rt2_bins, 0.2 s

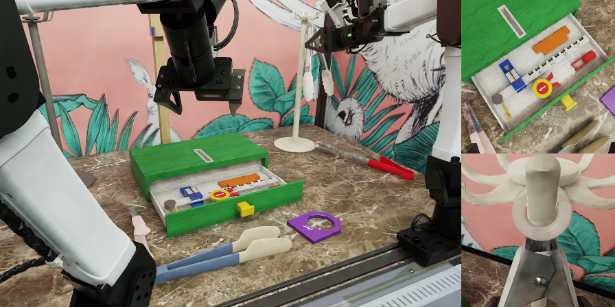R 522 -348 329, 92 32 -24, 33 -94 -2, 50. L 219 99 258, 51 -33 -79, -53 -85 2, 93. Camera -320 291 410, 84 -37 -38, -40 -91 0

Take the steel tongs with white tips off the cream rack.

0 126 127 129 126 134 127 232 128 128 128 128 128 128 0
